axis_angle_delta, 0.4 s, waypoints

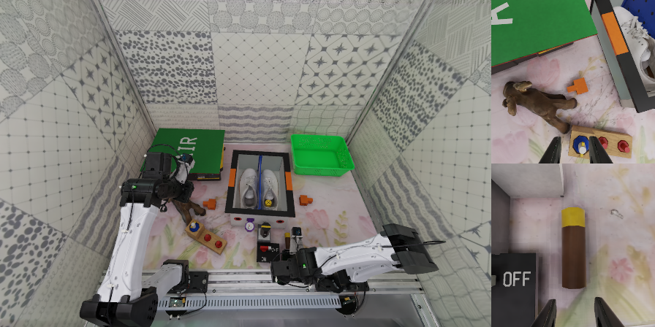R 82 -121 56, 50 -4 -86, -8 -100 0, 35. L 248 269 280, 54 -21 -82, -36 -93 0, 26. Camera -132 80 886, 63 -2 -77, -1 -100 2

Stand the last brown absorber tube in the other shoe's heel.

right position: 0.7 0.6 -1.1; rotation: 0.79 0.00 0.61 1.9; gripper: 4.5
left position: 0.0 0.0 0.0; rotation: -0.60 -0.59 -0.55 0.1; gripper: 2.6
